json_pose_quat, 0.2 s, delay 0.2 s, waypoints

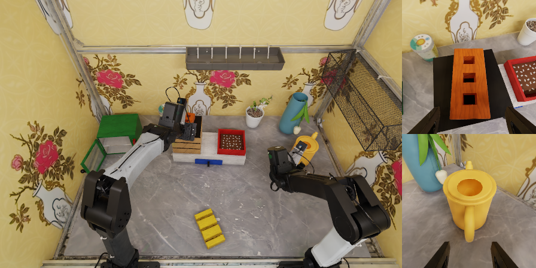R 394 -328 105, 65 -62 -43, -69 -72 -1, 48. L 475 132 223, 73 -20 -66, -26 -97 1, 75. Camera -130 61 894, 65 0 -76, 0 -100 0
{"right": {"position": [0.394, -0.328, 0.105], "rotation": [0.194, 0.784, -0.318, 0.496], "gripper": 0.048}, "left": {"position": [0.475, 0.132, 0.223], "rotation": [0.056, 0.904, -0.116, 0.408], "gripper": 0.075}}

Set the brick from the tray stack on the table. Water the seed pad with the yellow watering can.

{"right": {"position": [0.392, -0.329, 0.108], "rotation": [0.197, 0.784, -0.316, 0.496]}, "left": {"position": [0.481, 0.133, 0.228], "rotation": [0.051, 0.896, -0.116, 0.425], "gripper": 0.076}}
